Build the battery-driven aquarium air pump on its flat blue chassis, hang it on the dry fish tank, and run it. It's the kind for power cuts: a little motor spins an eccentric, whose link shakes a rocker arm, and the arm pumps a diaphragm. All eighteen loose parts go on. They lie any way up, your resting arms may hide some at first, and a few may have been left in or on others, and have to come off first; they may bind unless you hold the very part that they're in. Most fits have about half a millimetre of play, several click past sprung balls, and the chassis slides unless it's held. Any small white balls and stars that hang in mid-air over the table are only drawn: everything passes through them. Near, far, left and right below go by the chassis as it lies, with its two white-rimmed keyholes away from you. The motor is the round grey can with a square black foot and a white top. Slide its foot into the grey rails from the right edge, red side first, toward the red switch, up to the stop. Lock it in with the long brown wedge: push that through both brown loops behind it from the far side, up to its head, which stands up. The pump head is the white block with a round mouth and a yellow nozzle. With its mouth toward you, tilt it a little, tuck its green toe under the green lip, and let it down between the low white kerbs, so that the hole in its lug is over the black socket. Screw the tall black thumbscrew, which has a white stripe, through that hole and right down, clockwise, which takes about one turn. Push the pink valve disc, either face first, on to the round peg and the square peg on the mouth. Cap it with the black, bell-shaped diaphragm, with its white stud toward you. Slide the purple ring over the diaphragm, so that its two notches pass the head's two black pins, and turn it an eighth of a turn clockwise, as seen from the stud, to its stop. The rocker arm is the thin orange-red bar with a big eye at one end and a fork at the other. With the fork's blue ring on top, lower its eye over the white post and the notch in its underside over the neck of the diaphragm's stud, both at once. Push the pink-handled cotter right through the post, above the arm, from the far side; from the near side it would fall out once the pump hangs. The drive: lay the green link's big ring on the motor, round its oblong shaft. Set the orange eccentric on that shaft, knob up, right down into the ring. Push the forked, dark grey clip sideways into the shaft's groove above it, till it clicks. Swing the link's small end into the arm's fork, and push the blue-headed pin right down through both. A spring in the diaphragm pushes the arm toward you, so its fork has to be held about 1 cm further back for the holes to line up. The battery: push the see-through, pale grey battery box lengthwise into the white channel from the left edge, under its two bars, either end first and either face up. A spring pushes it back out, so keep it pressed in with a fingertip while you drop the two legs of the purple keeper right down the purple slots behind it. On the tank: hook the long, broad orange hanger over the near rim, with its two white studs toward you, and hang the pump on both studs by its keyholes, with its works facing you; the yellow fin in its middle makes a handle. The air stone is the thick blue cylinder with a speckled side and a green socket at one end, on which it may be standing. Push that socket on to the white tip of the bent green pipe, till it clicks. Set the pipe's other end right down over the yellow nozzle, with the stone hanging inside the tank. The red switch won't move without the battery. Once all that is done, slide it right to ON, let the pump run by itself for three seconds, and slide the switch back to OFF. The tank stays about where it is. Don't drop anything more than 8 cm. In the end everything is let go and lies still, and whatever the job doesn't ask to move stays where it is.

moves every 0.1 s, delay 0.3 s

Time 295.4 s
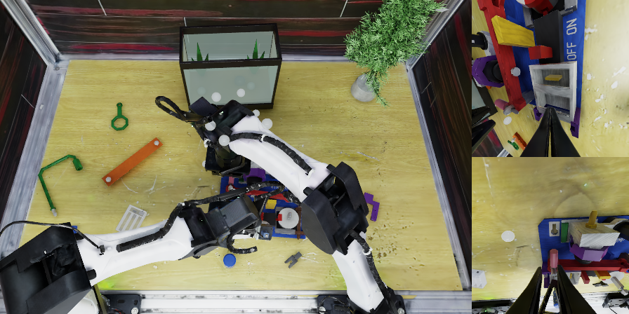C566 R500693327499600499600501492023 L502702303520589542485545412000

R480486533514452519500 L488482496497498502500
R483486539517451520500 L484479497498496501500
R490487548521451519500 L475478514496485496514
R496489553524451518500 L467477531494475493509
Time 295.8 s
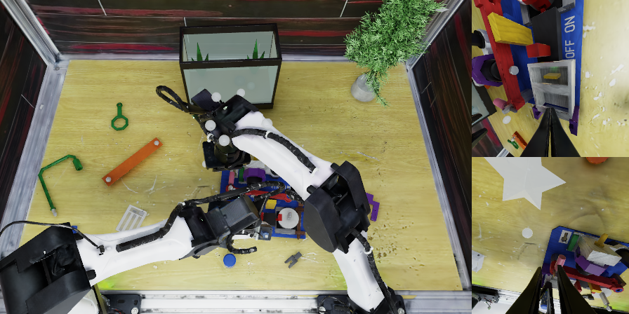C566 R497691332488599501596511524023 L500702302518590540484543411000

R506496558525453515500 L462478548492466492513
R515504561526455512500 L465476556493464491505
R521514556523462508500 L470477558493465490510
R523523551520468506500 L468485556492466491506
